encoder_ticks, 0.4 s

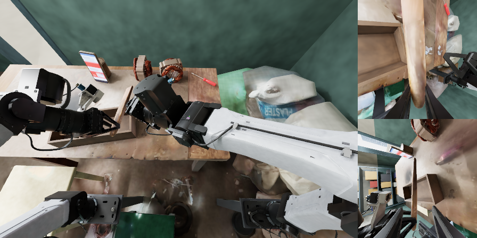R joints 59 106 79 -7 3 75, 286 147 179, 47 69 -55, -8 -59 -80, 56. L joints 1 68 53 -60 34 -7, 234 220 152, 24 -56 -80, -2 -82 57, 26. Camera 53 9 563, 46 1 -89, 2 -100 0
2718,3250,2949,1965,2077,2907,56,2061,2822,2657,1368,2437,1966,26

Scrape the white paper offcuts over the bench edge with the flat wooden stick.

2723,3259,2960,1977,2081,2907,55,2053,2803,2658,1392,2441,1960,0
